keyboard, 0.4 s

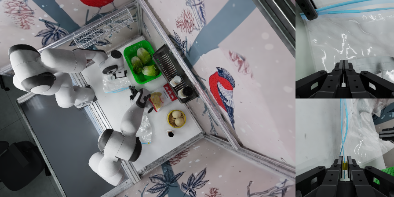R -167 1143 206, -57 50 65, -2 -80 60, 8. L -250 1088 301, -13 98 -18, -96 -17 -21, 1. Camera 1177, 0 100 9, 100 0 0

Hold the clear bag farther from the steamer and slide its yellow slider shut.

R> x8 L> x1
